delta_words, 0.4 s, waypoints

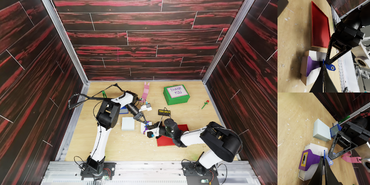R 58 817 365, -80 41 43, 3 -70 71, 7. L 37 812 397, 67 50 -55, -4 -71 -70, 2. Camera 883, -1 77 64, 100 1 0

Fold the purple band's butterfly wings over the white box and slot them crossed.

R left 4 up 8 near 4 tipaway 0 open 9 L right 0 ccw 1 close 2
